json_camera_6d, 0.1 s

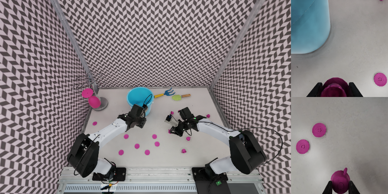R 186 241 844, -51 46 73, 46 -57 68, 22. L -25 164 853, 31 14 94, 85 41 -34, 34. Camera 887, -2 -64 -77
{"right": {"position": [0.186, 0.241, 0.844], "rotation": [-0.727, -0.683, -0.075, 0.464, -0.569, 0.679], "gripper": 0.022}, "left": {"position": [-0.025, 0.164, 0.853], "rotation": [0.433, -0.902, -0.008, 0.847, 0.410, -0.339], "gripper": 0.034}}

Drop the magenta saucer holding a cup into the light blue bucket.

{"right": {"position": [0.177, 0.246, 0.829], "rotation": [-0.697, -0.713, 0.074, 0.518, -0.429, 0.740], "gripper": 0.016}, "left": {"position": [-0.035, 0.141, 0.827], "rotation": [0.465, -0.885, 0.034, 0.829, 0.422, -0.367], "gripper": 0.028}}
